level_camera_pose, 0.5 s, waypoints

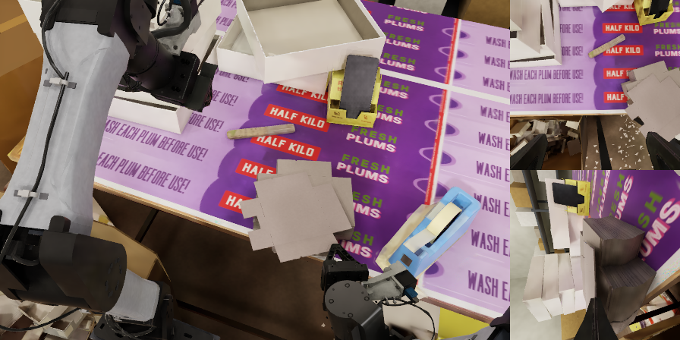R 143 676 319, 0 29 96, 5 96 -29, 1. L -115 444 473, 19 87 46, 93 -1 -36, 92. Camera 764, 0 81 59, 100 0 0
R536669330500529596505596471001 L471611368519587546593499464092

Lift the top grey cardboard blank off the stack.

R532670325491531595507595470016
